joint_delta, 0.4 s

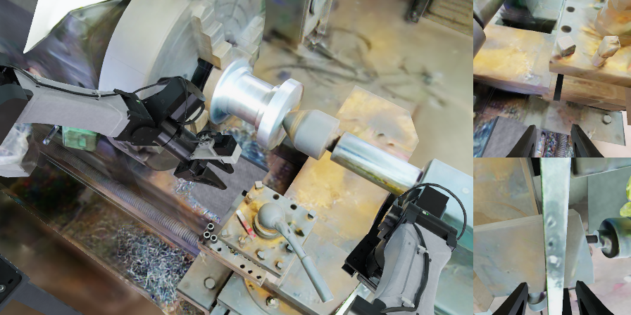R joints -2 116 84 -58 0 8, 372 -317 155, -1 0 -100, -17 -98 0, 52. L joints -24 123 75 -6 39 40, 404 16 152, 15 -75 -64, -98 -21 2, 37. Camera 81 -231 925, 42 28 -86, 56 -83 0

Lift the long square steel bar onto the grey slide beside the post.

R500500500500500500499 L494529537498537521499
